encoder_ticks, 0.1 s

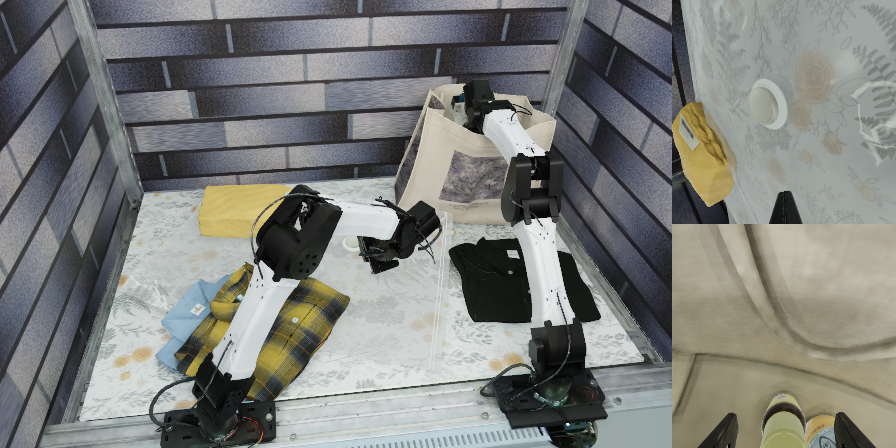R joints 1 143 144 -50 -2 -3, 634 -294 159, 65 4 -76, 7 -100 0, 57. L joints -56 126 95 -44 -46 21, 363 -11 70, 69 26 -68, -64 -22 -74, 0. Camera -498 152 874, 76 -9 -64, -11 -99 0
2054,3673,3686,1478,2024,2012,57,1414,3481,3128,1544,1530,2285,0

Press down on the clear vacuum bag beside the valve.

2045,3610,3678,1487,2022,2015,58,1414,3481,3128,1544,1530,2285,0
